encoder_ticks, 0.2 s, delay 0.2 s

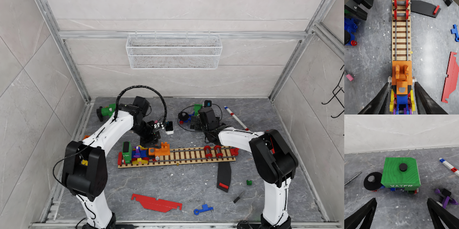R joints 29 116 71 7 21 20, 501 -100 100, 82 3 -57, 0 -100 -6, 93. L joints -17 102 83 -60 28 66, 334 118 153, 3 -50 -86, -100 -6 0, 46. Camera -120 65 888, 64 -1 -77, 0 -100 1
2379,3370,2857,2129,2289,2277,93,1850,3209,2995,1370,2361,2799,46

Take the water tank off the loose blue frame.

2379,3393,2845,2224,2317,2258,93,1850,3209,2995,1370,2361,2799,46
